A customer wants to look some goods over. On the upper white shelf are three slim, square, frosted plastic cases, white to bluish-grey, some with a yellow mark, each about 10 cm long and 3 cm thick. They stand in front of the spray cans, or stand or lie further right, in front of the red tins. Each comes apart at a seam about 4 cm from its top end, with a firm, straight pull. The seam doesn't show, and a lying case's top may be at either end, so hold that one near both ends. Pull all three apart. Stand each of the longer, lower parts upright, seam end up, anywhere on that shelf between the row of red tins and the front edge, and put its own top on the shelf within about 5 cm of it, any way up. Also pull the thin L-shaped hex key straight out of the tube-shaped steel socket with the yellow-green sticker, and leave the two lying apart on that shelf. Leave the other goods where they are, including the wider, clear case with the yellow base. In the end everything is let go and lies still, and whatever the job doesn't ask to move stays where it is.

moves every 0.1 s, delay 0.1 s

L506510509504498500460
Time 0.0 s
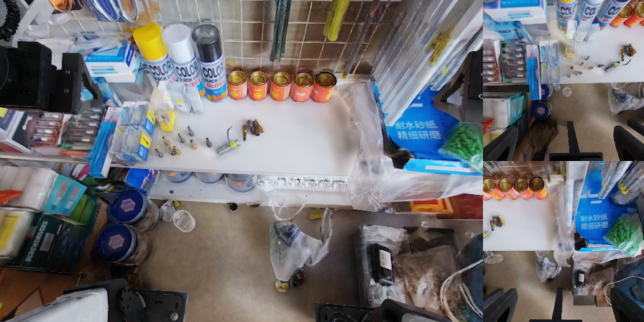C562 R572562301503586551600501492094 L437565310505589545600499490094

L512520518509497501460
L512519519510497501460
L513512524516495500480
L513507531521493500488
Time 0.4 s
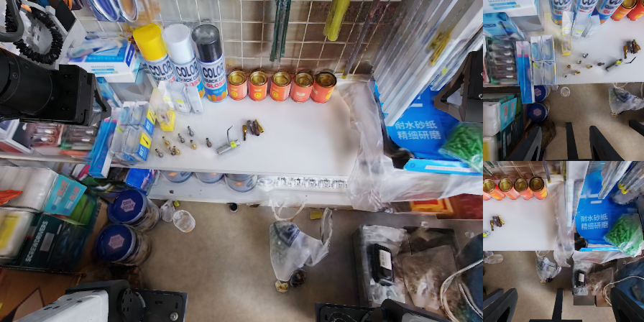C562 R572562301503586551600501492094 L441575314505589546600500490037

L512505527519493500500
L513506530520493500500
L513506534522492500500
L511503528520493499500
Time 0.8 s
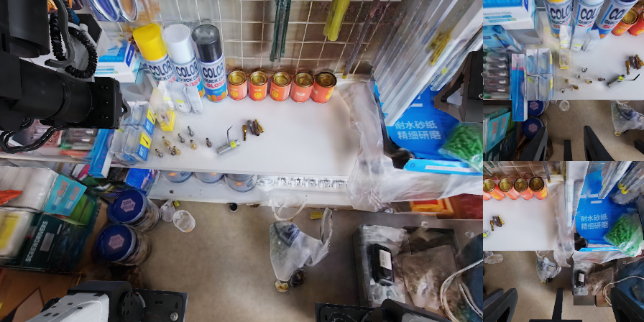C562 R572562301503586551600501492094 L446583319503584554600502493036

L512503531521492499500
L512502535524491499500
L511499529521493499500
L512500530522493498500
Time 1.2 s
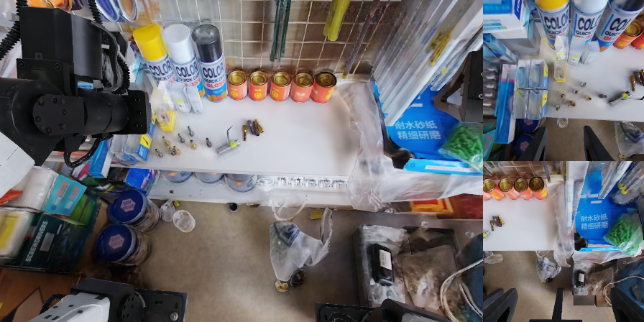C562 R572562301503586551600501492094 L451592325499578563600503497036

L513499535524492498500
L511498529520493498500
L513502530519493498500
L513504534521492497500
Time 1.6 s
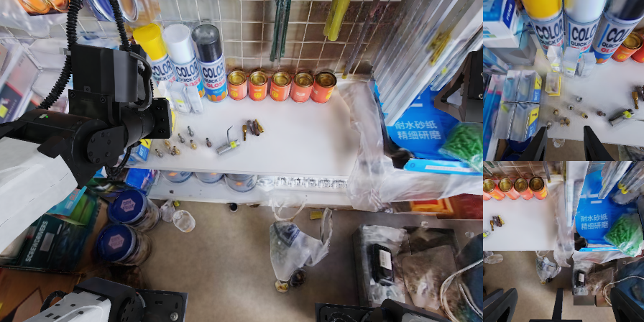C562 R572562301503586551600501492094 L455598331497568573600504501036

L516512535521492498500
L517515535521492498500
L517508537523492497500
L516502537525492496500
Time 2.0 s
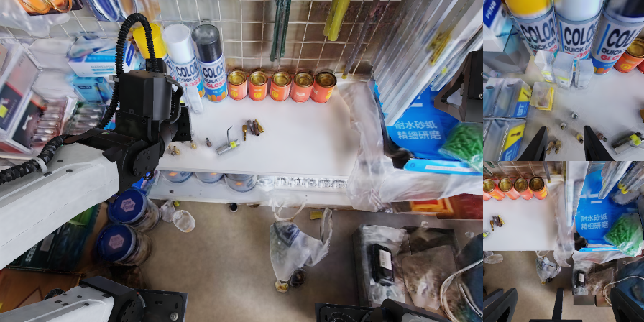C562 R572562301503586551600501492094 L461610339492559580600506506036

L511492529522493496500
L509490526520493496500
L509489523519493496500
L510496521517494496500
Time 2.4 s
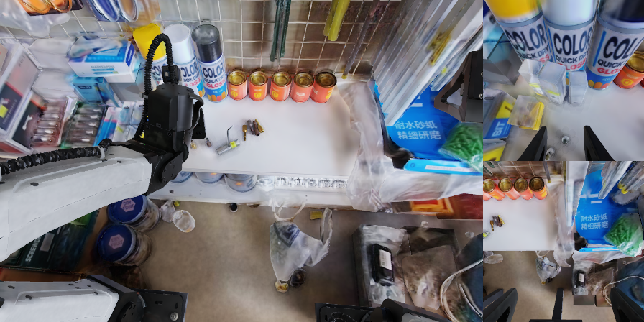C562 R572562301503586551600501492094 L464613346489547587599504511036

L508498516514495497500
L504494515512496497500
L502491515511496496500
L502492514509497497500
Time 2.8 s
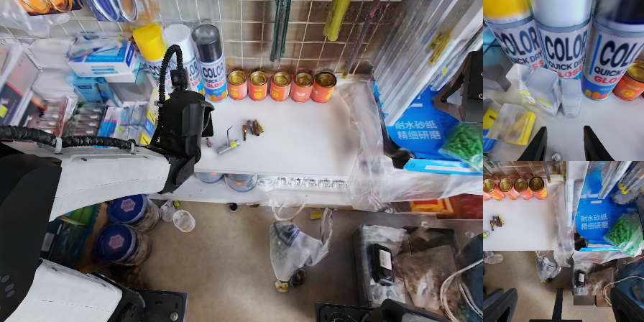C562 R572562301503586551600501492094 L466616349487542590599503513036

L502493514508498497500
L502492514507498497500
L502491515508498497500
L503490515507498498500
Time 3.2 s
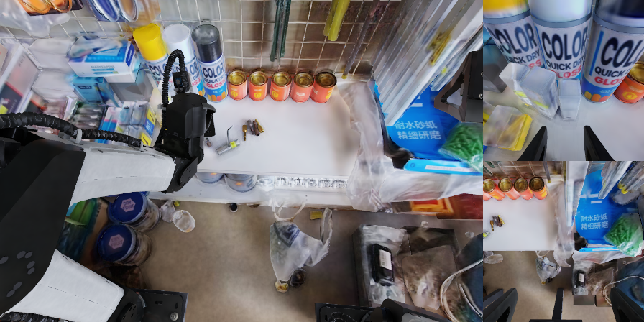C562 R572562301503586551600501492094 L466618351487540591599502513036

L503487514507498498500
L503484513507498498500
L502482512508498497500
L502484511507498498500
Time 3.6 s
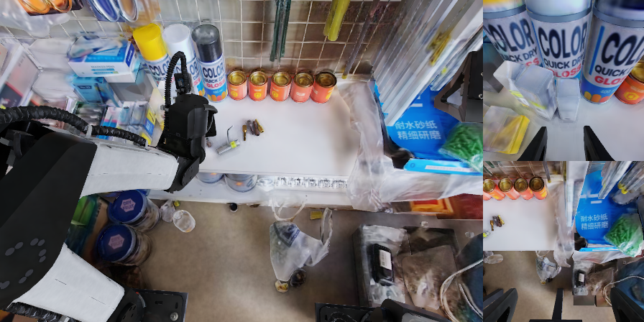C562 R572562301503586551600501492094 L467619352487539591599502514036

L502485511506498498500
L502486510506498498500
L501486510506498498500
L501487510506498498500
L501487510506498498500
L501487509505498498500
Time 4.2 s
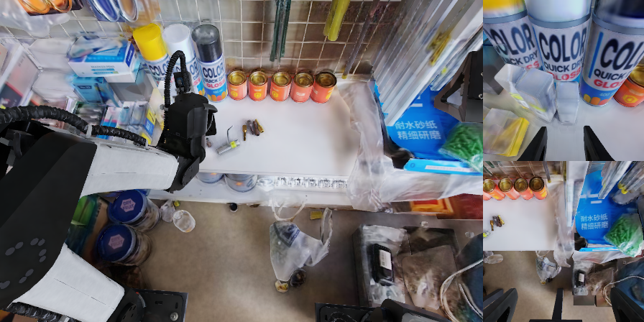C562 R572562301503586551600501492094 L467619352487539591599501514036

L502487509505498498500
L502487509505498498500
L501487509505498498500
L501487509505498498500
L501487509505498498500
L501487509505499498500
L501487509505498498500
L502487509505499498500
L502487509505499498500
L502487509505499498500
L502487509505499498500
L502487509505499498500
L502488508505499498500
L501492506504499499500
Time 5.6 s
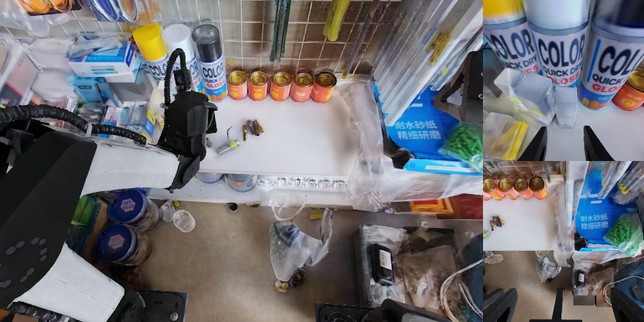C562 R572562301503586551600501492094 L467616354487536592599500514036

L499496503
L499499502
L499498501
hold
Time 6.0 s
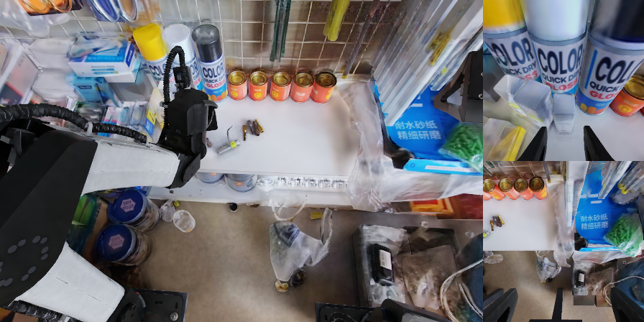C562 R572562301503586551600501492094 L467616354487535593599499514036

L499501505
L499502509
L499503513
L498503514500500500500
L497502515
L498503515
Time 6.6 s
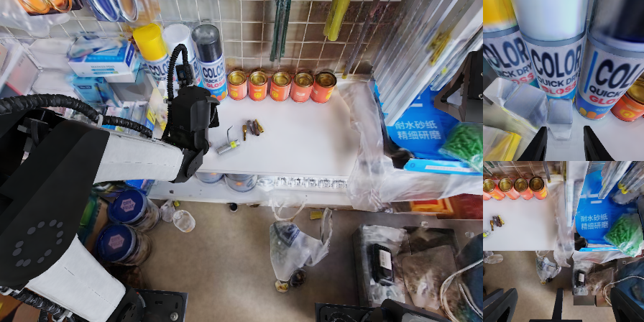C562 R572562301503586551600501492094 L468617357486535593599499515036

L500504515500502500500
L501505514500503500500
L500503510500503500500
L501502506500503500500
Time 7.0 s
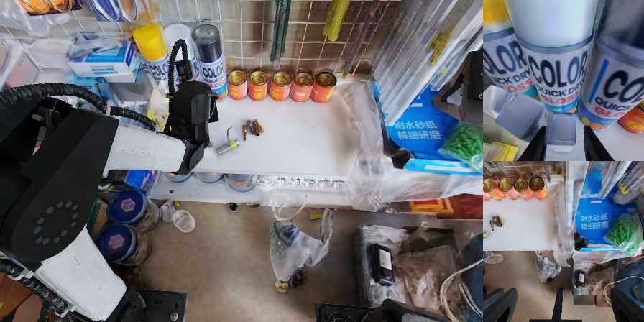C562 R572562301503586551600501492094 L467618361485535592599499517036

R492504499502493501461 L502500504500503501465
R483508498504486502461 L502500503500503501465
R475509497507479503480 L502500503500503501477
R470502498511475503500 L502500503500503501477
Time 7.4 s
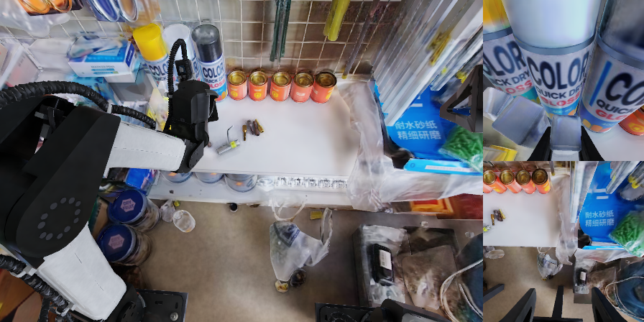C562 R570566300499588548600503497056 L467618362485535593599499516024

R468499500513472503500 L502500503500503501477
R466499501514471503500 L502500503500503500490
R466502502514470504500 L502500503
R465502503514470504500 L502500503
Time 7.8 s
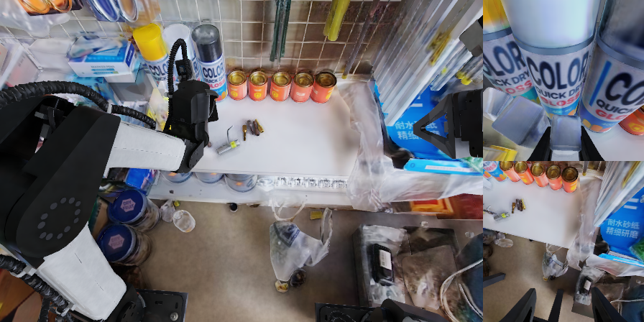C562 R562570298484584551598507520056 L467618362485535593599499516024

R464500504514470504500 L510491494
R463500504514469505500 L519482486500502500490
R464500503514470505500 L524472477501507501490
R465500503514471505500 L526463470503511501490
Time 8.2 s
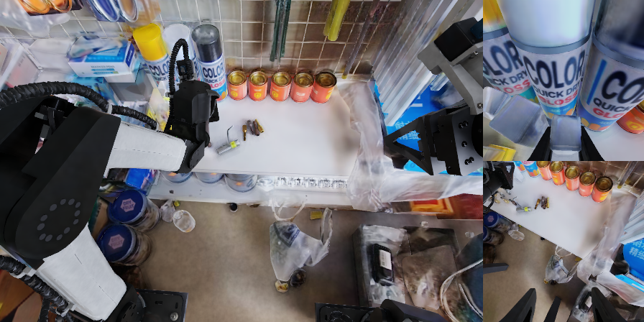C562 R554575298466579551589509544056 L469618361487535593599499514024

R471497502513476504500 L517464471504511500490
R470497503513476504500 L512471470503515502490
R468499503513474505500 L513477468502521503490
R464503504513471506500 L517476464502526504490
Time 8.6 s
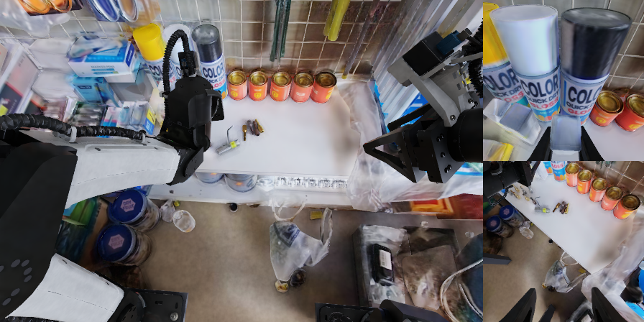C562 R547578299453574548577508563056 L474606355496529596600497505024

R464505505512470506500 L519470465504529503490
R464508508512470506500 L519471466505530503490
R464508509512470507500 L517478466504530504490
R465508510512470507500 L518487465503531505490
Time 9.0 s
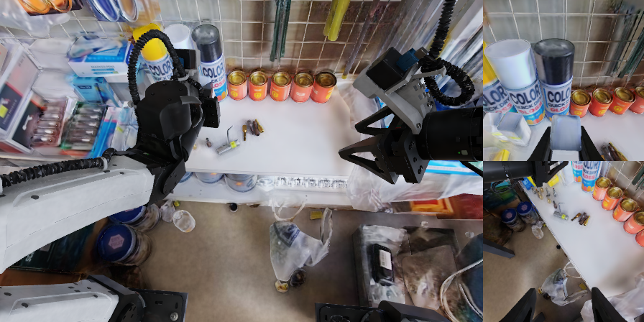C562 R537583301438569537555505584056 L479594345523522595597499477024

R465508511512470508500 L520492464503532505490
R465508513512470508500 L521496463504533504490
R466508515512470508500 L521498462504533504490
R466506517513471508500 L522500461505533503490
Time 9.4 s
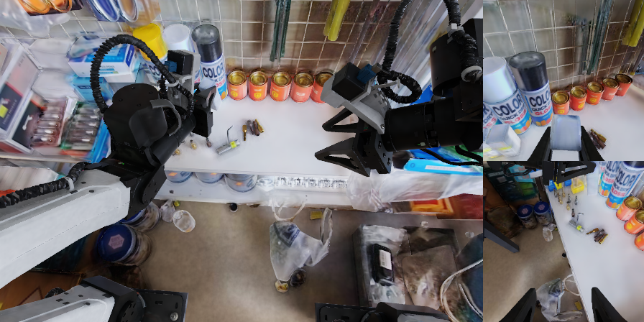C562 R529589304428565524533502594056 L482592339544520588589502455024

R467502520514471509500 L522498460506533503490
R466501520514471509500 L522500459507533502490
R466502519513471510500 L521498459509534501490
R467504516512471510500 L520498459510533501490
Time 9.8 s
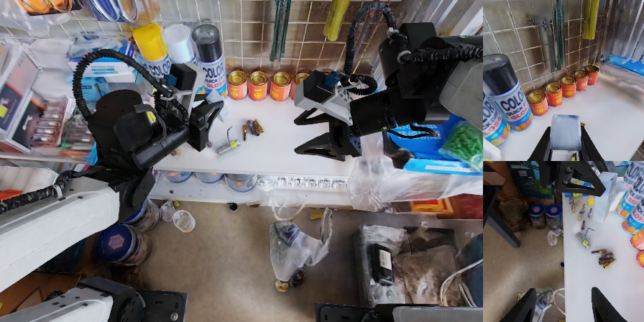C562 R521595312421560509507494600056 L486593332565519573574505433024

R469504510509474509500 L519497461510531500490
R475500503505479508500 L516499467508526500490
R477498496502485507500 L514504469507524501490
R479497493500489507500 L512508471505521501490
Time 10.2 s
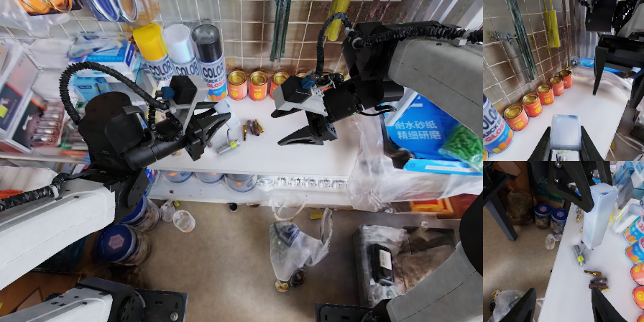C562 R513600319418557495482482597056 L491591324583513554553511416024

R480498492498492506500 L510509473505520501490
R482498494497494506500 L508508475504517501490
R486496496497496506500 L506508478503515501490
R490493497497497506500 L506508479503514500490
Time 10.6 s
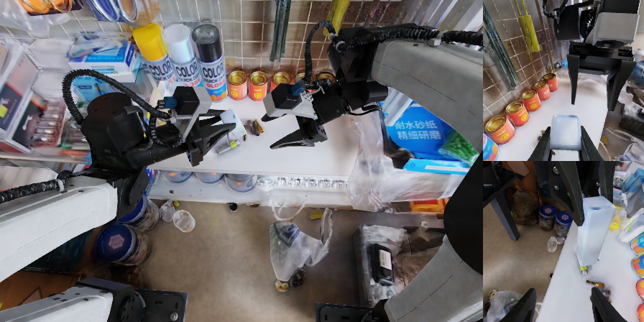C562 R510602317418556491476482595056 L494592320590512542540515410024

R492492498498498505500 L505508480502514500490
R492491498498498505500 L505508480502513500490
R492492497497498505500 L504506481502513500490
R492492497497498505500 L503505484502510500490
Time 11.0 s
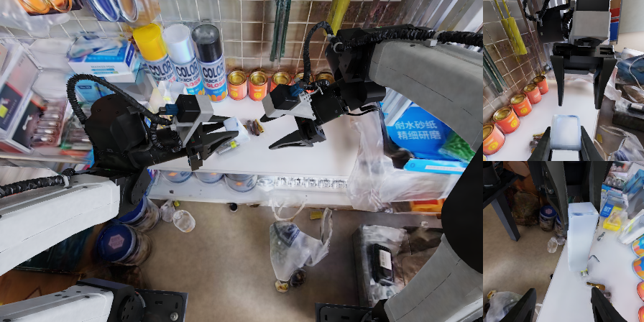C562 R509602317418556491476481595056 L495594317594511533531517407024

R492492497497498505500 L502504487501507500490
R492492497497498505500 L501503490501505500490
R492492497497498505500 L500502491501504500490
R494493496497499504500 L500502491500504500490
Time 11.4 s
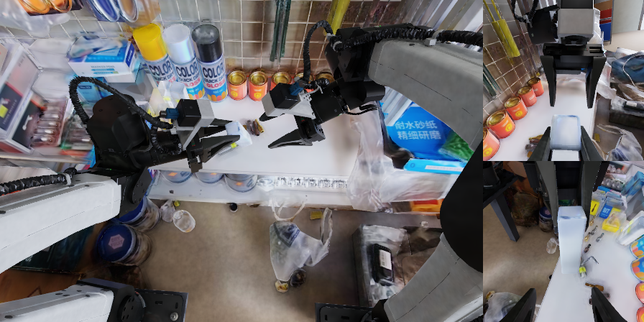C562 R508601318417555490476480595056 L496594316595511531528518406024

R496495495497499503500 L500503491500504500490
R499497496497500501500 L500503492499504500490
R499498497 L500503492499503500490
R500499497 L500503492499503500490
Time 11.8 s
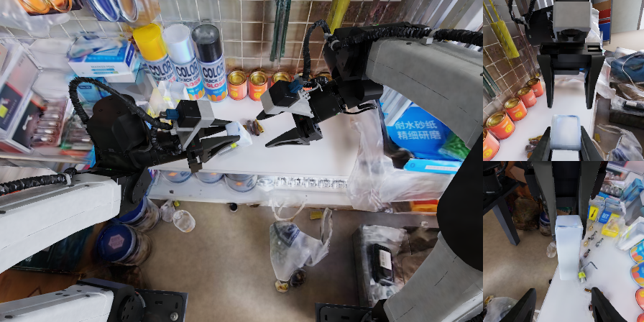C562 R508600318416553489476481595056 L496594315595511530528519406024

R500499497 L500503492499503500490
R500499497 L500503492499503500490
R500499497 L500503492499503500490
R500499498 L500503492499503500490
R500499498 L500503493
L499503494
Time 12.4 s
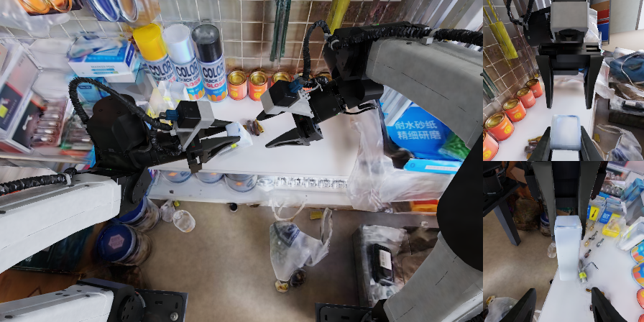C562 R508600317416553489476482595056 L496594315595511529526519405024

L499503495
L499503496
L499503496
L499504496
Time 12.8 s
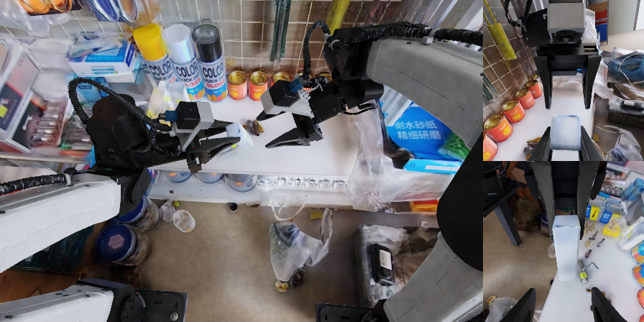C562 R508600317416553488476482595056 L496594314595511528525520405024

L499504496
L499503496
L499504496
L499503496
R495505498502501497500 L499502498499500500490
R491509495504502493500 L500500500500500500490
R483514496505503493500
R480514499508503493500
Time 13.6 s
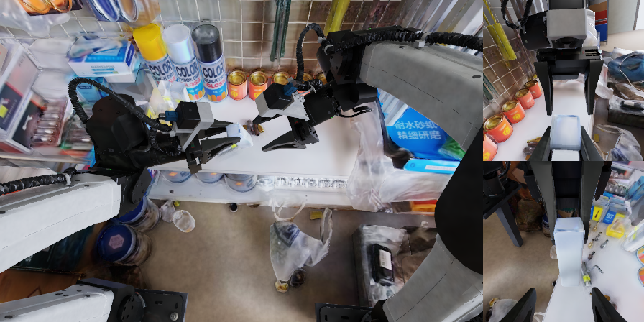C562 R505602315417554486475485596056 L496594314595511528525520405024

R482510505509504495500
R486509508509504496500
R494505509508504497500
R500500509508504498500
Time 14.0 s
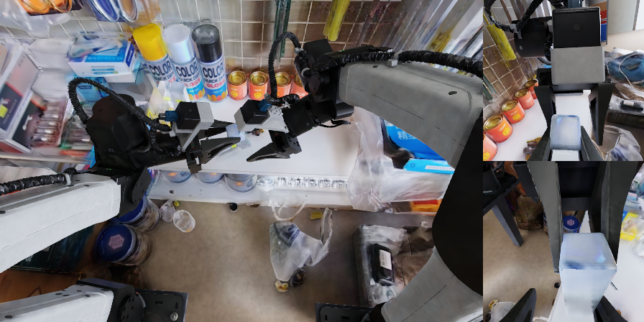C562 R498607313419557487474485595056 L496594314596511528525520405024

R503497508507504498460
R504497506507503498460
R504497504506502498464
R505498500504502497477 L499500504501497501490
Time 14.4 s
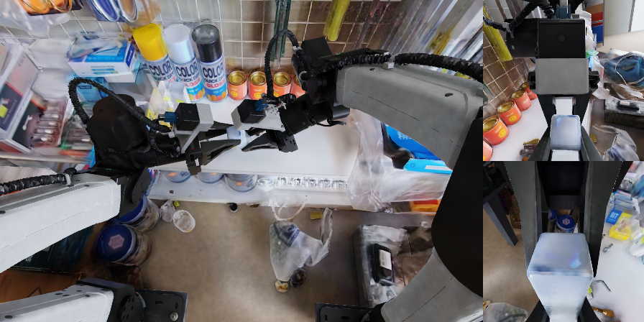C562 R497607315418557490475481595025 L496594313596510525523519405024

R505498500504502497477 L499500504
R505498500504502497477 L499500504
R507503503504502498490 L496495502
R509508506504502499490 L494490500
R512515509503501499490 L491484498
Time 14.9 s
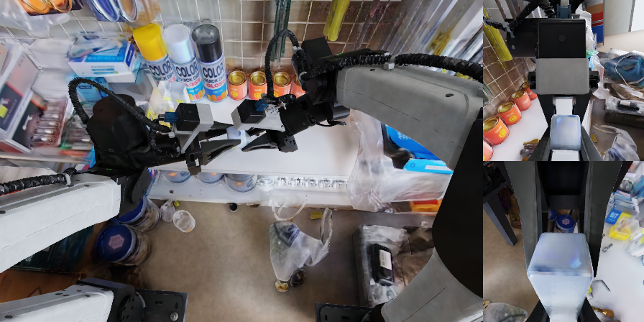C562 R497607315418557490476481595025 L496594313596510525523519405024

R513521512504501499490 L489478496
R514522512504501498490 L490479498
R518529516504502497490 L490477498
R522534519504502496490 L490474497
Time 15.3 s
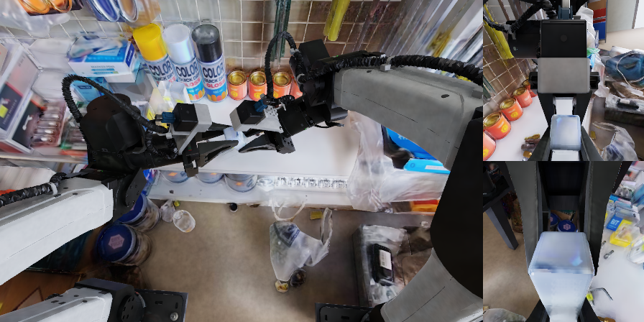C562 R495607314416552487474481595025 L495593312595513528525518405024

R524536520504503495490 L489471497503500498490
R526536521505503493490 L490468497504501497490
R529537524507504491490 L490465496505502496490
R532539526508505490490 L490463496506502495490
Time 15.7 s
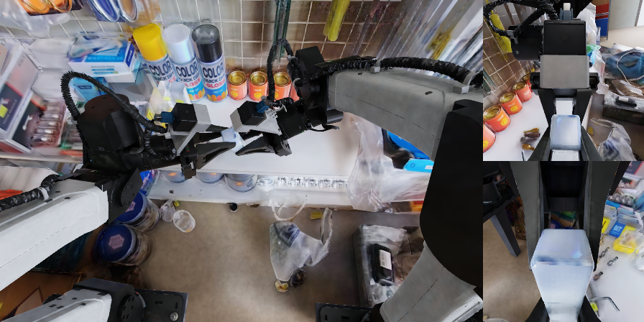C562 R494607313413547484473483595025 L494594311594516529526516405024

R534542527509506488490 L491461496506503495490
R536544529509506487490 L491459495507503495490
R538547529509506485490 L491458495507503495490
R539547530510506484490 L491459496507503495490
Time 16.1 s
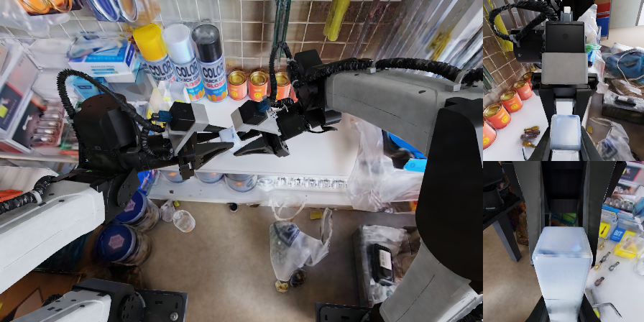C562 R493607313411542482473484595025 L493593311594517529527515405024

R539547530511507483490 L492459496508504494490
R540548530511507482490 L493460496508504494490
R541548530511508481490 L493460496508504494490
R541548530511508481490 L493460496508504494490
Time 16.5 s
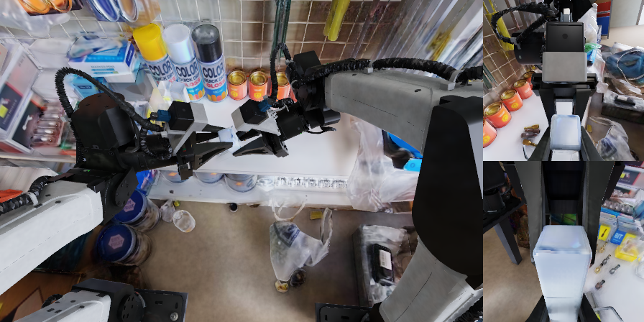C562 R492607313411540481472484595025 L492593311594518530527515405024

R541548530511508481490 L493460496508504494490
R541548530511508481490 L493460496508504494490
R541548530511508481490 L493460496508504494490
R541548530511508481490 L493451494510504495490
R541548530511508481490 L493441491512503496490
R541549530511508481490 L492432489514503497490
R542551531511508480490 L493426487517504497490
R541549530510508480490 L493430487516503498490
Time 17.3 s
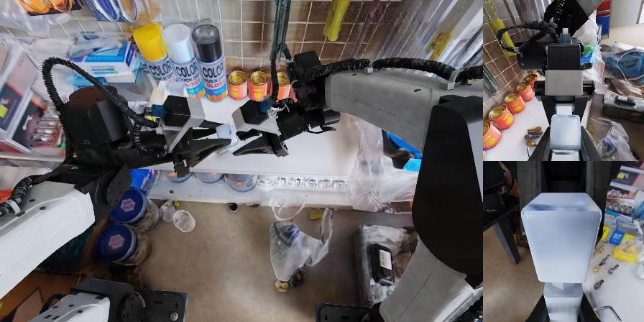C562 R495609315412544484473482595025 L491584310594516531527521406024

R523529515506504489490 L498462485506503501490
R507516505505500495490 L501486486497503503490
R503512503504499497490 L501490488496503503490
R503510502504499498490 L501490490497503502490
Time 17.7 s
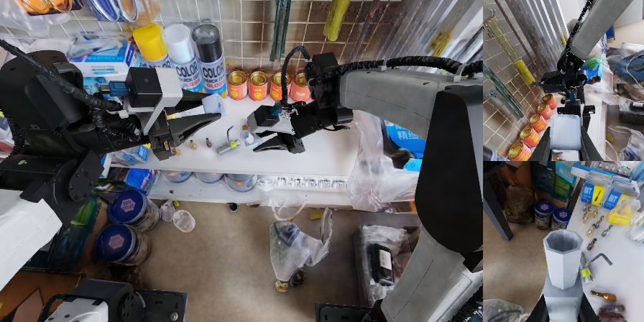C562 R503617321417555492477481595025 L490569309594511533527535410024

R502509502503499498490 L501493491498502501490
R502508502503499499490 L501497491497502500490
R502508502503499499490 L501497492497502500490
R502508502503499499490 L501497492498502500490
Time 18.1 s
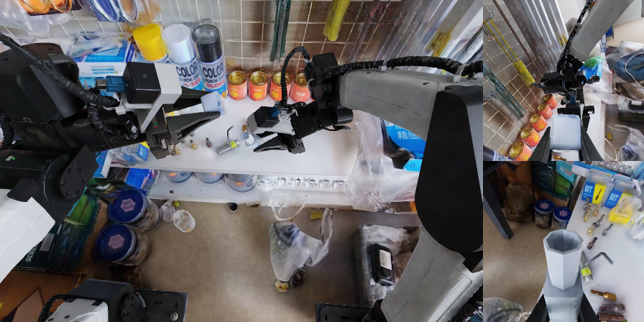C562 R503617321417556492477480595025 L490568308594512532526535410024

R502508502 L501497492498502500490
R502508502 L501496492
R502508502 L501496492498502500490
R501508502 L501496492498502500490
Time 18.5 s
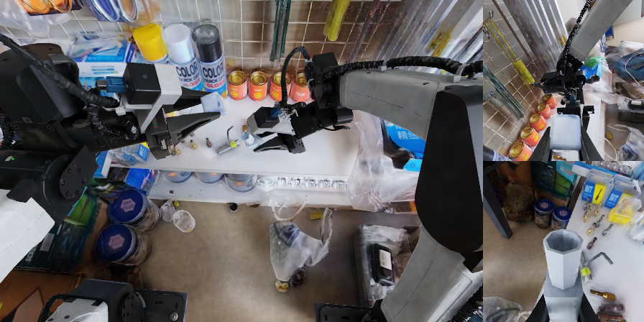C562 R503617321417556492477479595025 L490568308594513532526535410024

R501507501 L501496493498502499490
R501505501 L501496493498502499490
R501503501 L501496493498502499490
R500502501 L501496493
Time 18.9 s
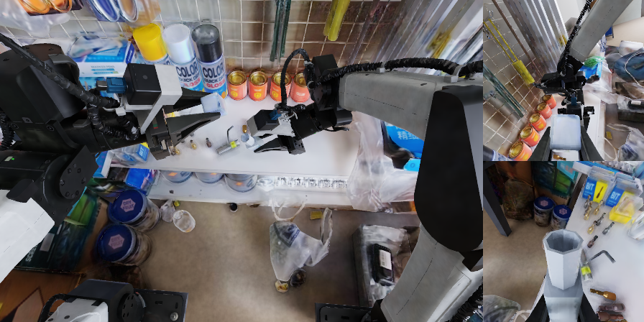C562 R504619321418557492476478595025 L490568308594513532526535410024

R501502501 L501496493
R501502501 L501496493
R500502501 L501496493
R501502501 L501497494497502500490
R501502501 L501499496497501500490
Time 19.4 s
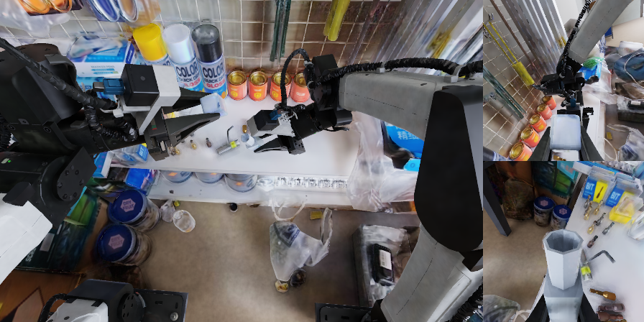C562 R504619321418557492476478594025 L490567307594512532526536410024

R501502501 L501499498
R501502501 L501498498
R501502501 L501498498
R501502501 L501497498
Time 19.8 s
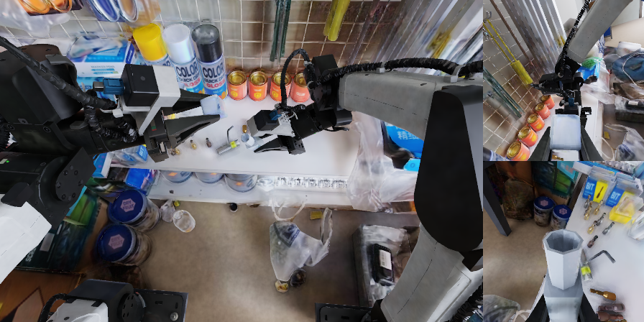C562 R504619321418557492476478594025 L490567307594513531526534410024

L501497499
L501498499
L501497499
L501497499
R509498499500506500490 L501499499
R517496498499512500490 L500500500500500500490
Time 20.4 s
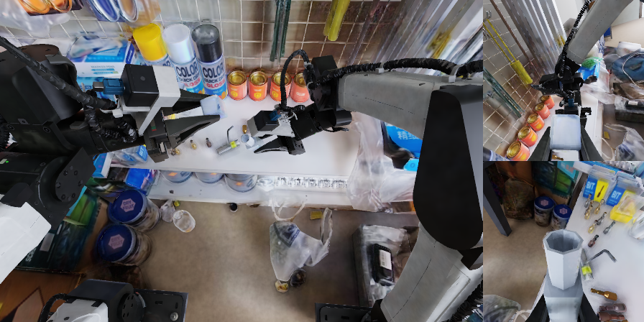C562 R504620321418557492476478595025 L490567307594513531525534410024

R525491496499519501490
R531478503503524502490
R531471509506525503490 L507510509498494500490
R529472511506524503490 L514520519496489500490
